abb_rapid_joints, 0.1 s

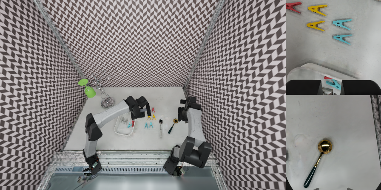R joints -68 77 66 -62 -1 -9, 229 -386 136, 29 -8 -95, -18 -98 3, 48. L joints 1 118 114 -75 0 30, 259 -7 143, 12 -16 -98, -99 -13 -9, 3. Camera -113 -88 881, 64 2 -77, 0 -100 -2
T_ROB_R: MoveAbsJ [-68.2,77.0,65.8,-61.6,-1.3,-8.9], vmax, fine, tool0;
T_ROB_R: g_MoveTo 47.9;
T_ROB_L: MoveAbsJ [0.7,118.0,114.2,-74.6,0.1,29.6], vmax, fine, tool0;
T_ROB_L: g_MoveTo 2.7;

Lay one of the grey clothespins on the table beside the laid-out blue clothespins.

T_ROB_R: g_MoveTo 47.7;
T_ROB_L: MoveAbsJ [-2.9,120.4,115.4,-75.8,-1.6,39.9], vmax, fine, tool0;
T_ROB_L: g_MoveTo 0.0;
